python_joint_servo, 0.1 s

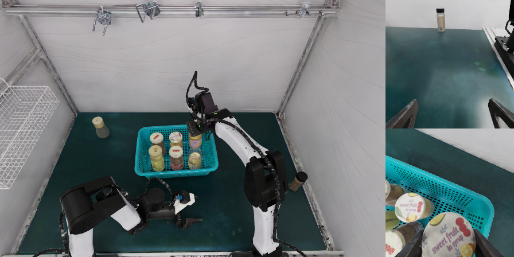R joints 24 114 103 -41 -3 -3, 481 -77 195, 55 29 -78, 46 -89 0, 58. L joints -55 110 26 66 26 8, 177 -78 72, 14 -95 -27, -99 -14 1, 84. Camera -127 -50 895, 65 -2 -76, -1 -100 1
right.servo_j([0.414, 1.981, 1.791, -0.708, -0.046, -0.045])
right.gripper.move(0.058)
left.servo_j([-0.957, 1.922, 0.448, 1.157, 0.455, 0.140])
left.gripper.move(0.084)

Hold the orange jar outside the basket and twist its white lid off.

right.servo_j([0.398, 2.024, 2.112, -0.936, -0.112, -0.111])
right.gripper.move(0.038)
